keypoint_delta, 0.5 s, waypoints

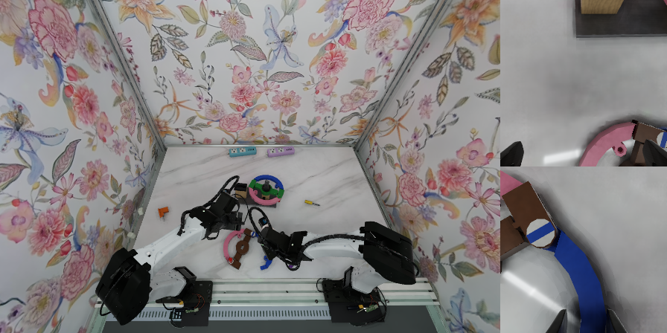R 79 870 301, -27 86 42, 85 1 53, 29. L -91 798 373, 13 88 46, 99 -7 -14, 92. Camera 892, 0 77 63, 100 0 0

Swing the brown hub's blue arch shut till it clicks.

R466503473535502532557501498 L500500500501500499501501500
